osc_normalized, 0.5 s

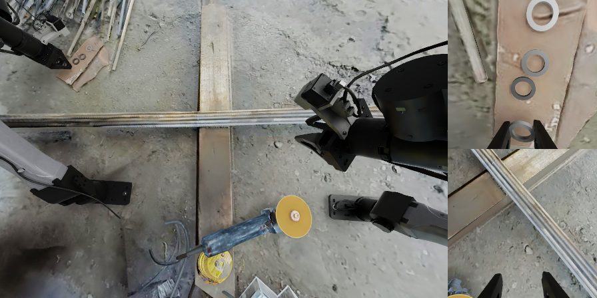R 165 -150 216, 30 46 -83, 83 -55 -1, 40. L 421 589 18, 14 -2 -99, -39 -92 -3, 24. Camera 61 0 564, 17 3 -99, 6 -100 -3

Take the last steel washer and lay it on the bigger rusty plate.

[0.000, 0.001, 0.002, 0.002, -0.002, 0.000, 0.13, 0.005, 0.001, 0.001, 0.004, -0.005, -0.001, 0.70]
